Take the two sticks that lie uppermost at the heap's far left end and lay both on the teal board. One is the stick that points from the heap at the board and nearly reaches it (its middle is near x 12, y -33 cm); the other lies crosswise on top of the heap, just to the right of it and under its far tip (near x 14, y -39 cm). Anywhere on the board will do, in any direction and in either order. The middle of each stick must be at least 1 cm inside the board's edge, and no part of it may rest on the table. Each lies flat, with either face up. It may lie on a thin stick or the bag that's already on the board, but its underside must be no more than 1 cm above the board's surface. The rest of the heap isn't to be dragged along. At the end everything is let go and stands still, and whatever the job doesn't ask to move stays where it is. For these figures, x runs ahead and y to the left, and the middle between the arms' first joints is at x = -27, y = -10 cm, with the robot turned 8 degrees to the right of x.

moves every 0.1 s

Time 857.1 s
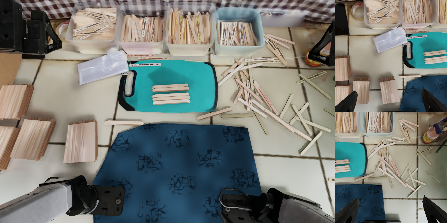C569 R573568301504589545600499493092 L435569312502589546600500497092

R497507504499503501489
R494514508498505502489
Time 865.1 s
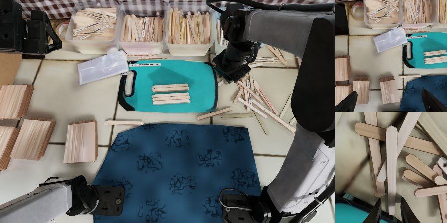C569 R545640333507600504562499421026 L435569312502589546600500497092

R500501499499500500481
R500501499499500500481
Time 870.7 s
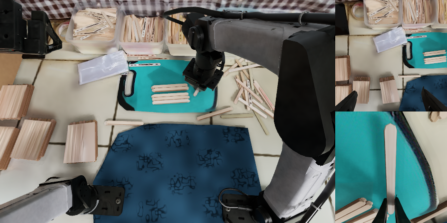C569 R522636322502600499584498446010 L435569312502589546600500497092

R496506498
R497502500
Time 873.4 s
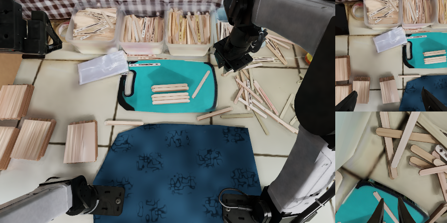C569 R542630338499600505551505414018 L435569312502589546600500497092

R527497516501517499500
R528496515502517499500
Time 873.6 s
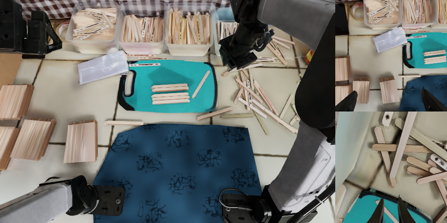C569 R546630340499600506543505410018 L435569312502589546600500497092

R525495514502515498500
R523496512501514498500
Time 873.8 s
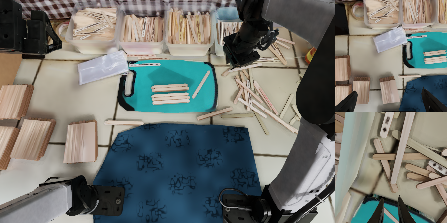C569 R549630342499600506538506408018 L435569312502589546600500497092

R521496511501513498500
R519496509501511498500
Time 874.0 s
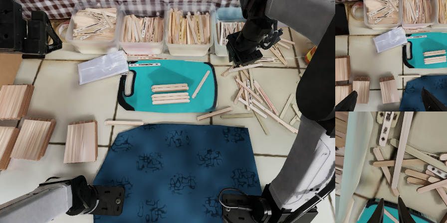C569 R551630343499600506533506406018 L435569312502589546600500497092

R517496508501510498500
R516496507501509498500
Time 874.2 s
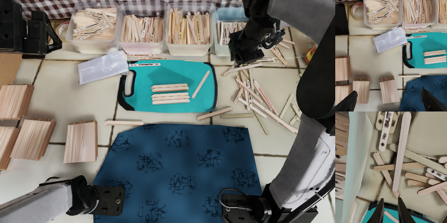C569 R552630344499600506530506405018 L435569312502589546600500497092

R516496507501509498500
R516496506501509498500
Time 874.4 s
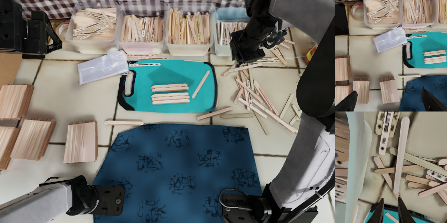C569 R553630345499600507527507404018 L435569312502589546600500497092

R516496507501508498500
R514496505501507497500
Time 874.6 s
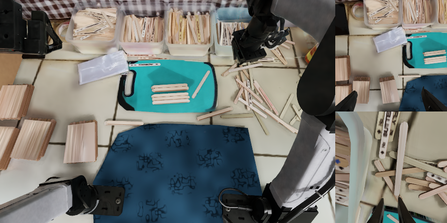C569 R554630346499600507525507403018 L435569312502589546600500497092

R511496504501505497500
R510496503501504497500
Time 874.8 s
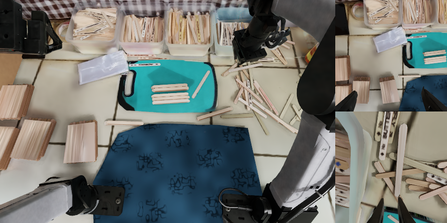C569 R555630346499600507524507403018 L435569312502589546600500497092

R509496502500504497500
R509496502500504497500
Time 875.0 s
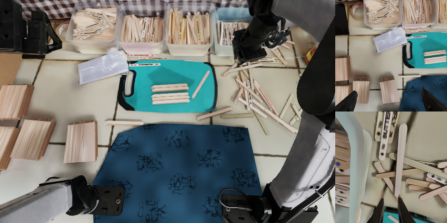C569 R555630346500600507524507403018 L435569312502589546600500497092

R509496503501503497500
R508497502501503498500
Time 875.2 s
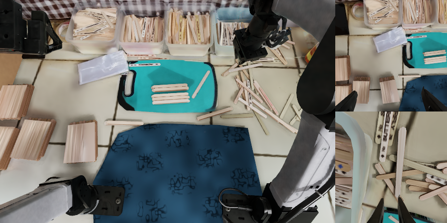C569 R555630346500600507523507403018 L435569312502589546600500497092

R507498501
R504498501
